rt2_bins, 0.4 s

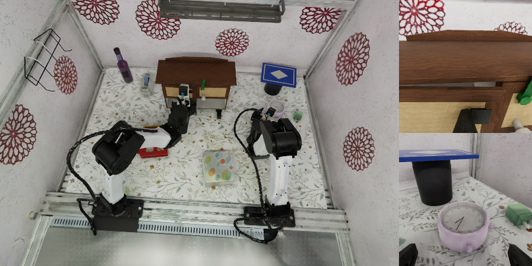R 457 -344 47, 83 -54 -11, -54 -84 0, 93. L 462 55 176, 100 -7 -7, -7 -100 1, 0. Camera -122 -21 935, 46 1 -89, 5 -100 1

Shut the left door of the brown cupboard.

0 128 128 128 128 128 128 0 133 126 128 128 129 131 255
